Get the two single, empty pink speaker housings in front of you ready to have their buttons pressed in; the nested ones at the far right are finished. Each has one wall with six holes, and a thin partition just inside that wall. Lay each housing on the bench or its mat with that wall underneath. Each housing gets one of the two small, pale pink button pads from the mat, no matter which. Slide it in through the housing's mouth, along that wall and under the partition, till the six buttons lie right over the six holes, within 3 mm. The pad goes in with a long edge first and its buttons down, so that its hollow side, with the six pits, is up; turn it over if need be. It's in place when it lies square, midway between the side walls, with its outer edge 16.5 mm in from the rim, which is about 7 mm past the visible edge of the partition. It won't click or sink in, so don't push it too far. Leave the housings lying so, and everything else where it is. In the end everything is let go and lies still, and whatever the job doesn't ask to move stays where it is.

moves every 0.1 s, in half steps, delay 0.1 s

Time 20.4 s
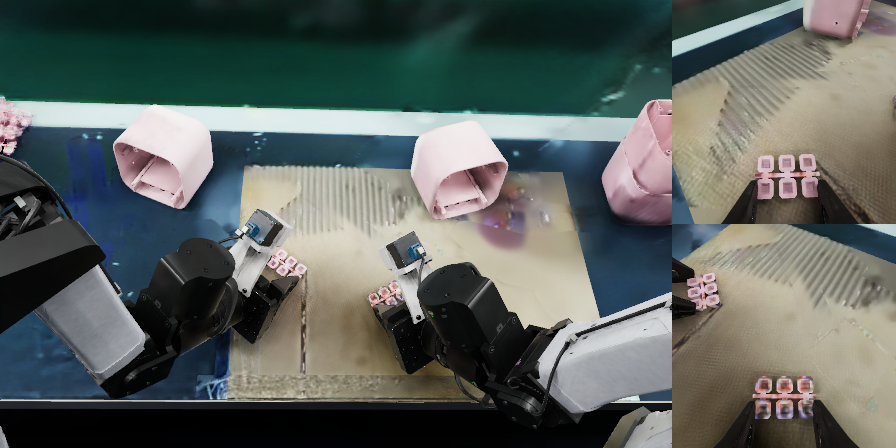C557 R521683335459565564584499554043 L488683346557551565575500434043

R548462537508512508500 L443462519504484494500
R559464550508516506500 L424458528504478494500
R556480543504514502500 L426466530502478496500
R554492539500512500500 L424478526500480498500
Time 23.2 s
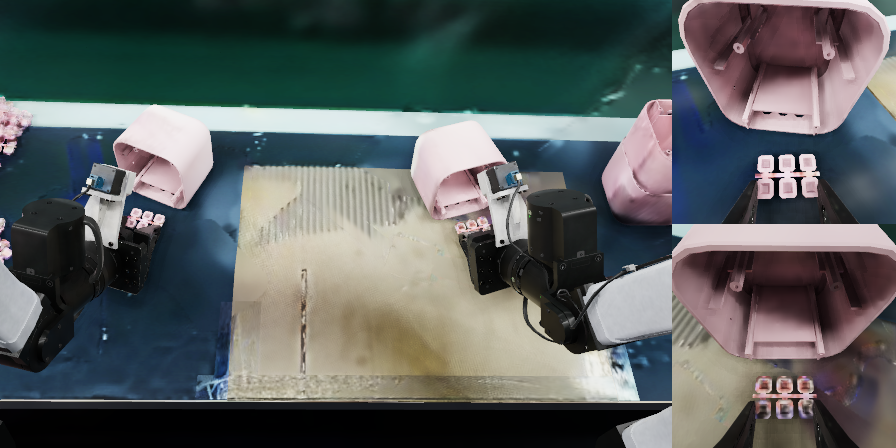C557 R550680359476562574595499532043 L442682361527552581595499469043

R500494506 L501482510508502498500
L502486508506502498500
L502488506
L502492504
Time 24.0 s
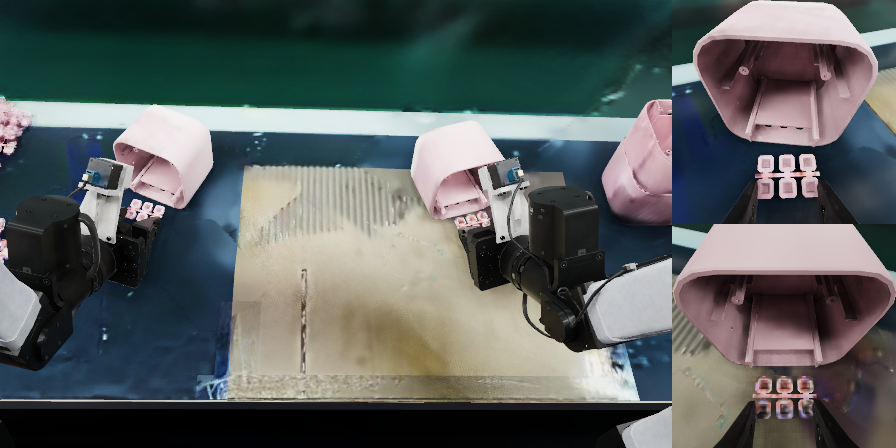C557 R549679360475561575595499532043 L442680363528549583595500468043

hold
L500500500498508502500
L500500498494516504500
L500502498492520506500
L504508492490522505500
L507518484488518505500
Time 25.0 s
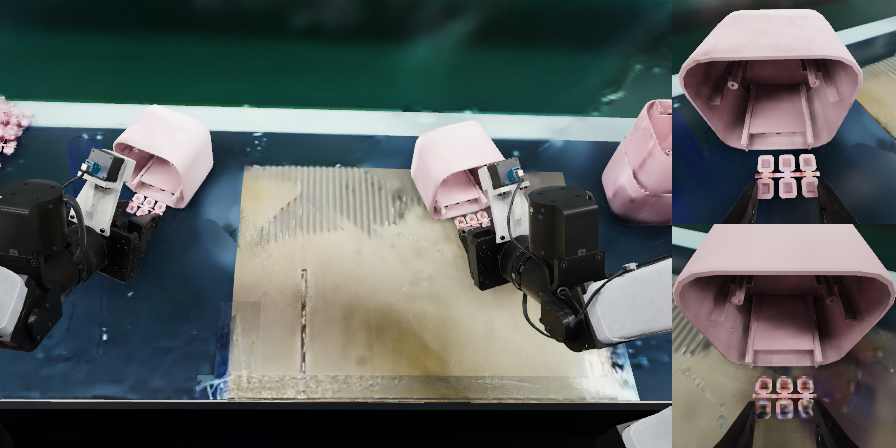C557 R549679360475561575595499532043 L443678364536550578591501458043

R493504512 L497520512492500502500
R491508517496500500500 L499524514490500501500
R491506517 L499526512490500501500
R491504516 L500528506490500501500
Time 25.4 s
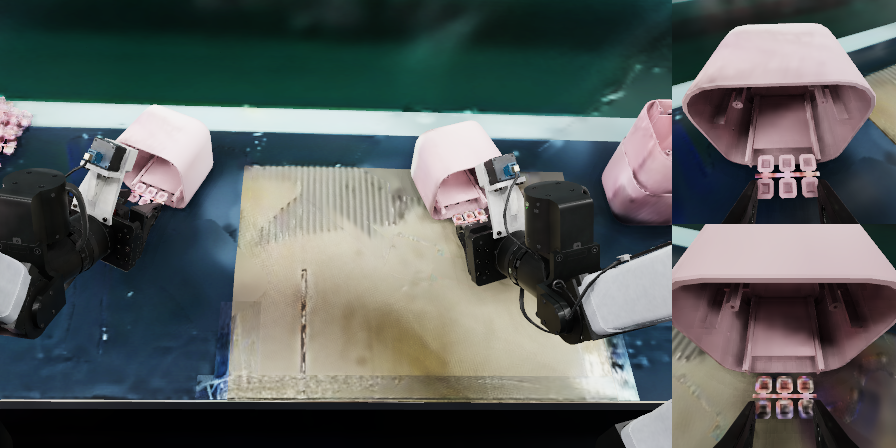C557 R549679363476562575595499532043 L443677368536549579590502457043

R493508510 L502532504488500501500
R493510510 L502530504490502501500
R496508508 L502526502490502501500
R496504508 L502526498490502499500
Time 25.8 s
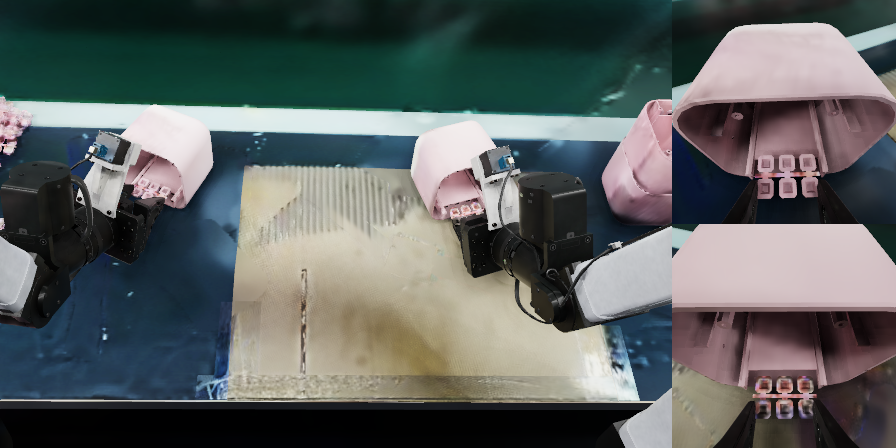C557 R548681365476563574595499532043 L443679371536550579590502457043

R496502506500500500500 L502524494490500499500
R496500504 L500526492490500501500
L500524492490500501500
L500522492490500501500
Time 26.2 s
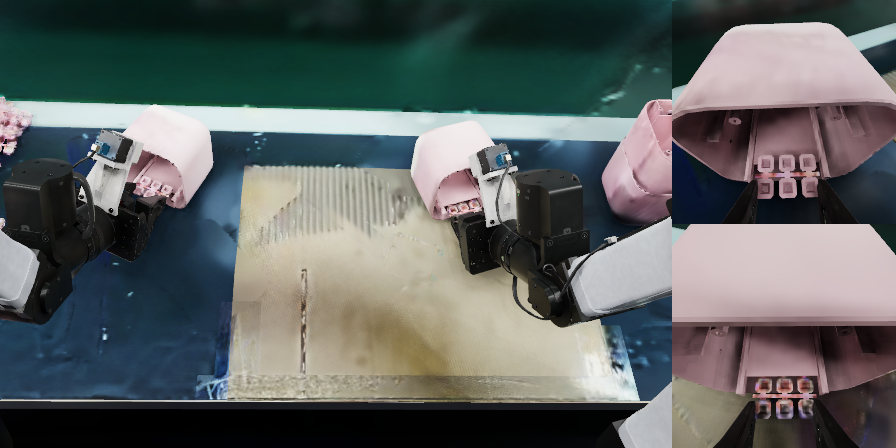C557 R548681366476563574595499532043 L444679371537550578590502457043

L500522492490500501500
L501524490490500501500
L499522490492500500500
L498516492494500500500
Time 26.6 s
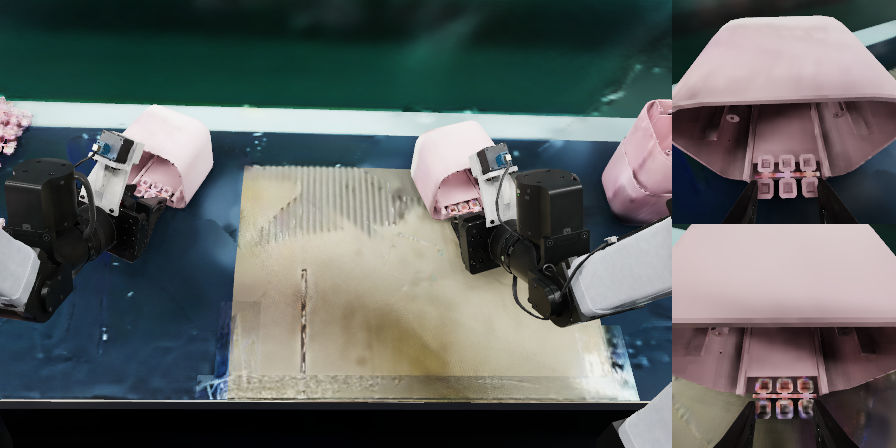C557 R548681366476563574595499532043 L444680371536552577590501457043

L500508496
hold
hold
hold
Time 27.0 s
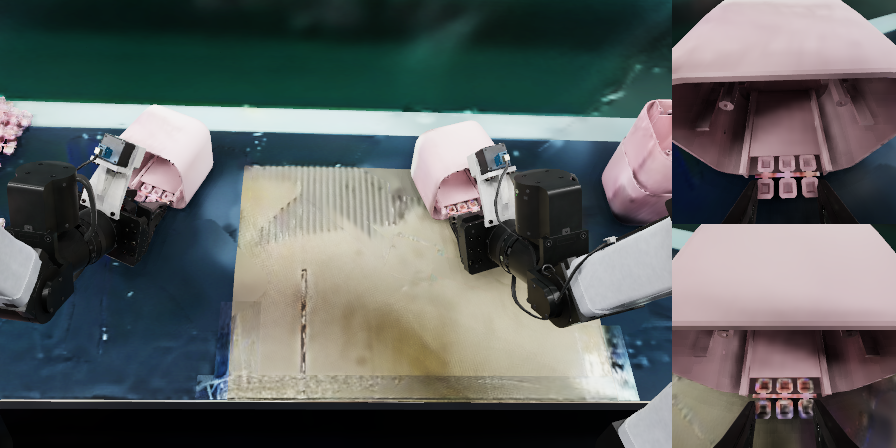C557 R547681366475562574595499532043 L443682370536553576590501457043

R500502504 L502500502
R500502508 L502502508
R497502514 L503502512
R495498518 L505500518
R495496518 L507496518
R495496516 L507496518
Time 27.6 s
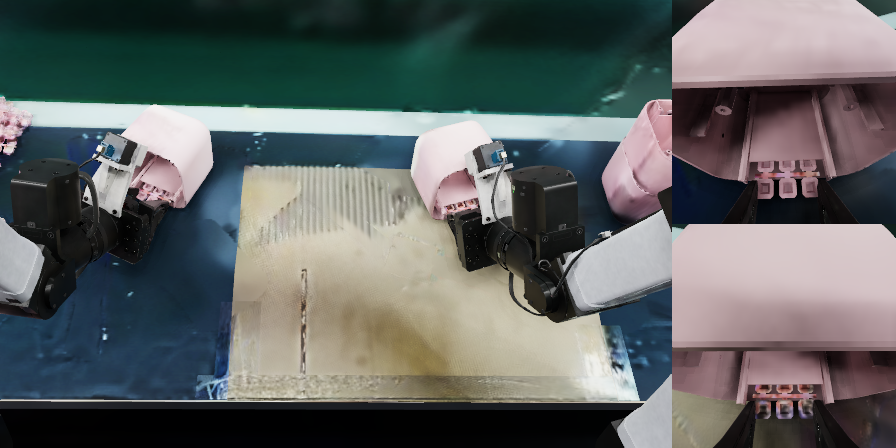C557 R547681368475563574595499532043 L444682372537554576590500457043

R497498512 L505498512
R498500508 L504500508502500500500
R500502504 L502500506
L504498506
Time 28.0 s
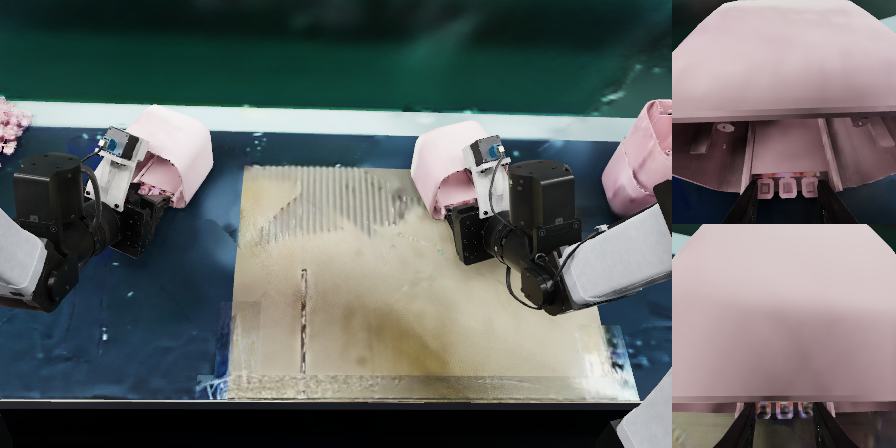C557 R546681369475562574595499532043 L444683373537554576590500457043

L504494506
L504494506
L504494506
L504494506
L502494506
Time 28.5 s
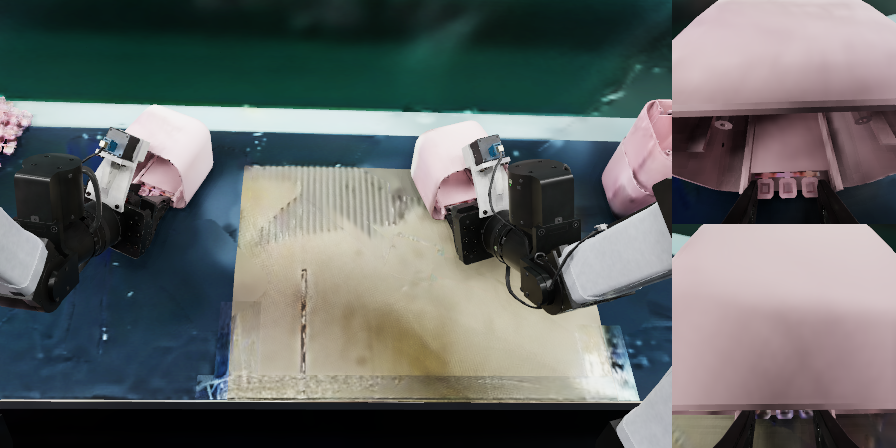C557 R546681370475562574595499532043 L444683373537554576590500456043

L502494504
L500494504
L500494504
L500496504
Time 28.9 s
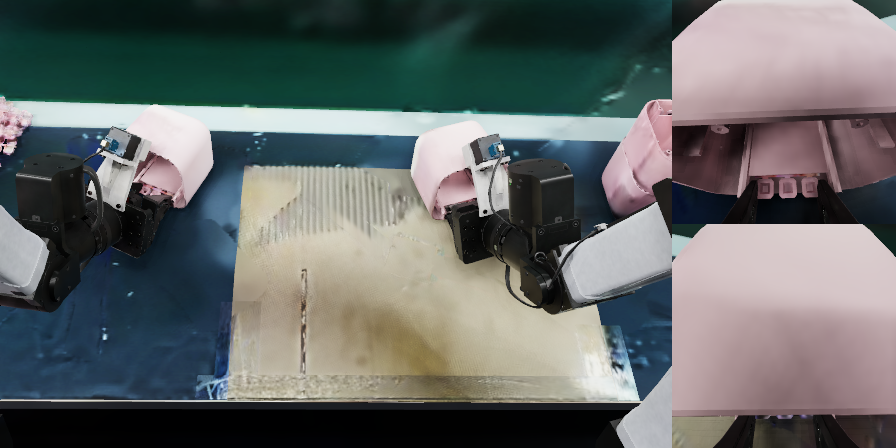C557 R546681370475562574595499532043 L444682374537553576590500456043

L498496502
hold
hold
hold
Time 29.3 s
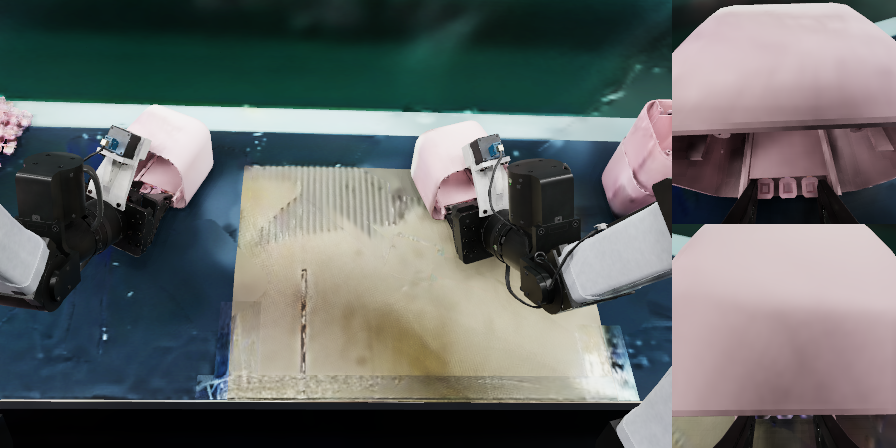C557 R546681370475562574595499532043 L444682374537553577590501456043

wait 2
R500498500500498500514 L500500500500500500514
R500498500500498500505 L500498500
R502494494 L496496494
R503490486502498500500 L495492488500498500492
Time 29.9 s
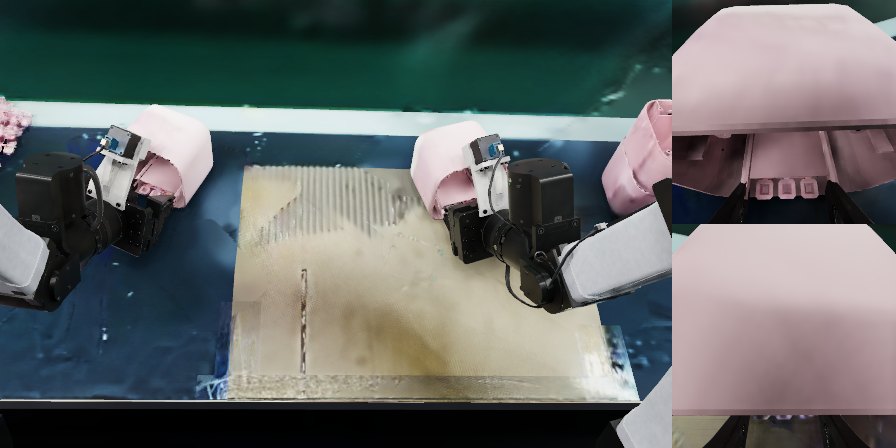C557 R546681370475563574595499532050 L444682374537553577590501456056

R505484478506500500500 L491488481500498498495
R508478472510500503500 L489484475502496498494
R507470476518500505500 L489482475502494498500
R507462486528502508500 L491480477504492496500
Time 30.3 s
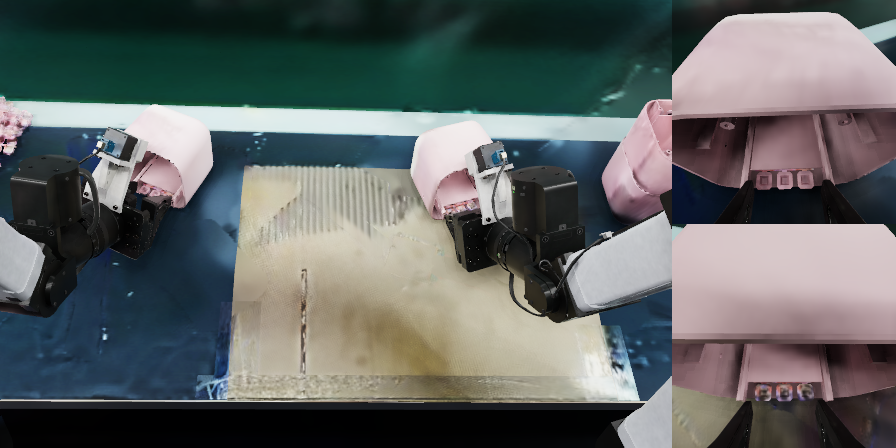C557 R547681366475563574595499532048 L444680372536552577590501457049

R502462496529502510500 L493478486504492494500
R500460504531502510500 L495480490504492494500
R497462510538478472500 L496486494518516531500
R500472506542456432500 L498490494532540570500
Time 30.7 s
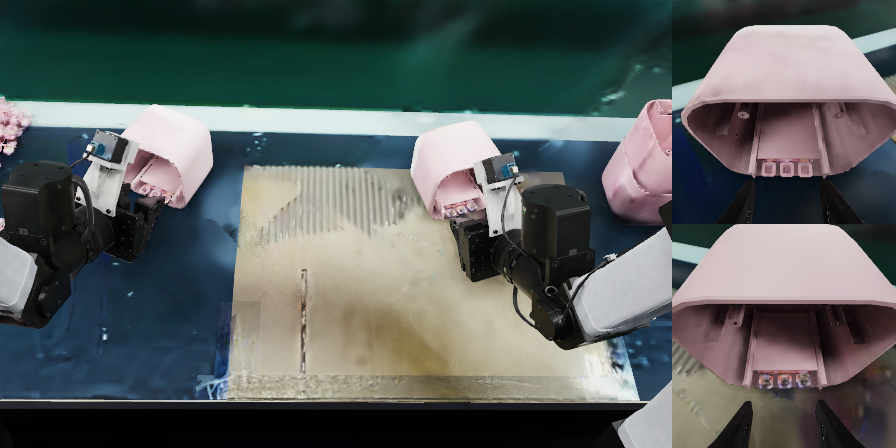C557 R548678365474553580594497533048 L442678370534549580591503459048

R500482502546438399495 L500494494544560601495
R502490498547428379495 L500496492551570619495
R502494496548424369492 L500500492553574627492
R502498494546424364492 L500500492554576631492
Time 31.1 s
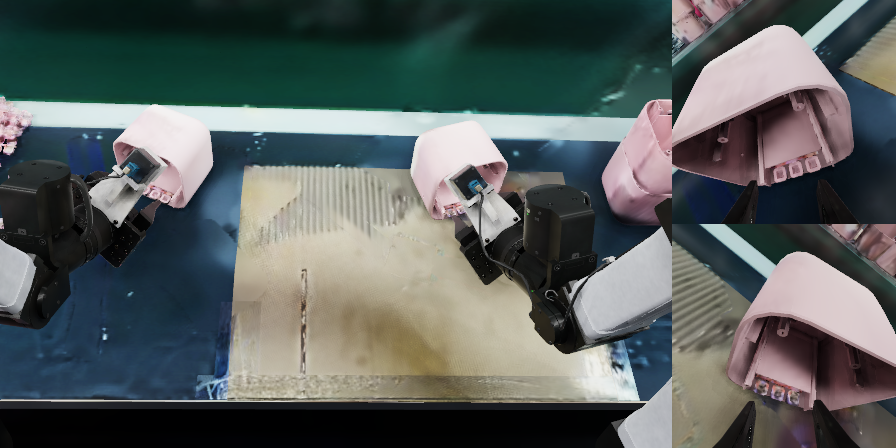C557 R547676366473550582572453552042 L442677371533549581568547443042

R502498494546424362492 L502498492556578632492
R502498494548422363492 L502498492556580634492
R502504498534444398492 L504504496540560597492
R502508502520464435493 L506510498522538561492
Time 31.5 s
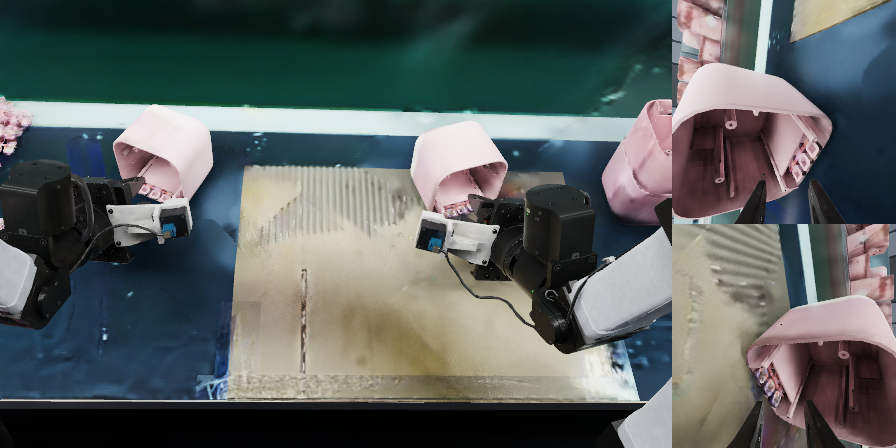C557 R548676366473550582501415552029 L442677371532549581497586449029

R500512506510482465500 L508514502508522533495
R502506508507490482500 L508516502503512516500
R499504510505494490500 L506518504499508510500
R499502512504496494500 L508520504496506506500
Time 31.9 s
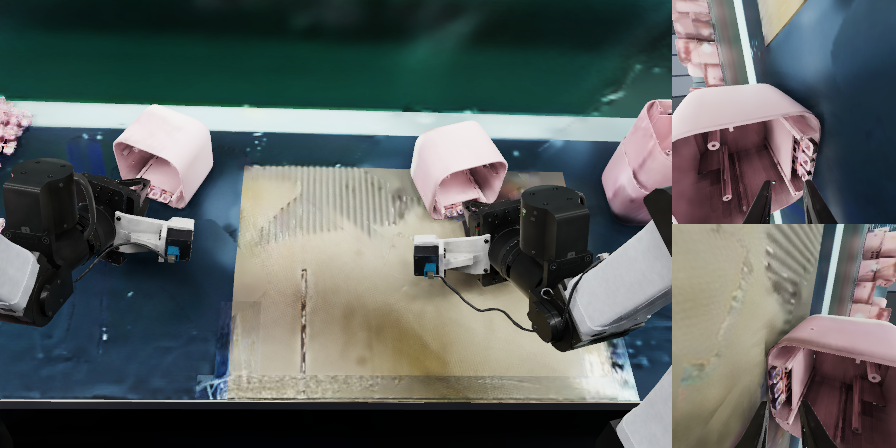C557 R548679366474552581485415550025 L443678371533549581483587454025

R497500512504498496500 L508514504496504504500
R497498510 L508512504
R500494506 L506514498
R502492504 L502516494494502502500
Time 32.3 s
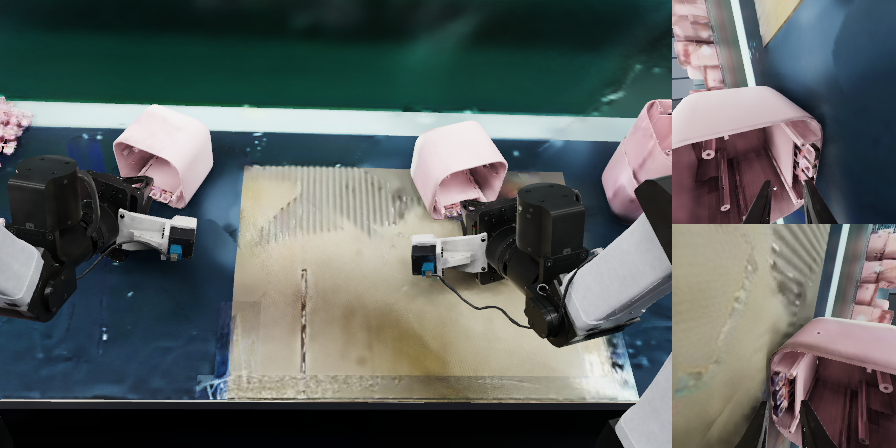C557 R547680367474553581485415551025 L443678373533549581482587454025

R502492504 L502514494
R500494504 L502512496
R500494502 L502512496
L502510496
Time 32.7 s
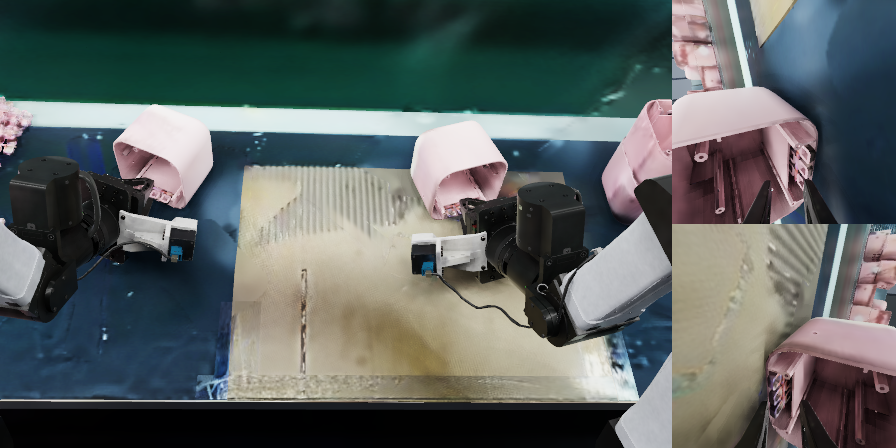C557 R547679368474552581484415549025 L443679373533550580481587454025

L502508496
L502506496
L502502496
hold
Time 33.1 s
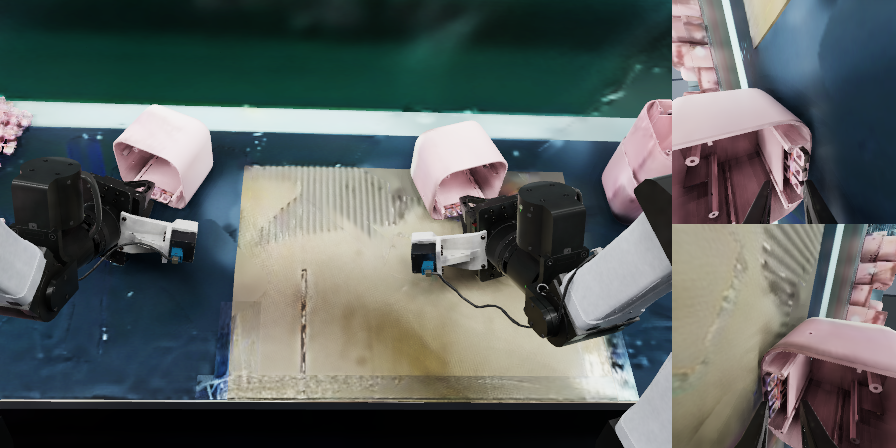C557 R547679368474551582484414548025 L443680372533551579481586453025

R500502498
R502502498
R502504498
R500502498
R500504498
R502504496 L502502500
R502506494496500498500 L500504500
R502508494 L500504498
R502508496 L500504500
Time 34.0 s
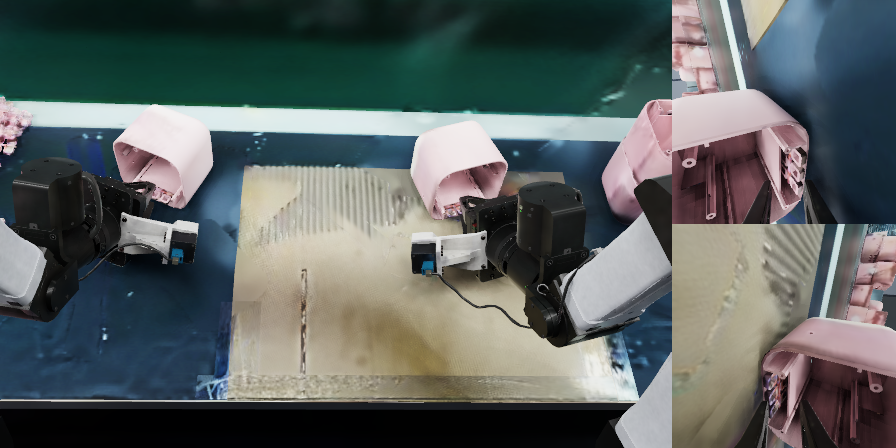C557 R547679368474551582483414548025 L444680372533552579480586452025

R500506496
R500506496
R500506496
R500506498 L502500502
R500504498
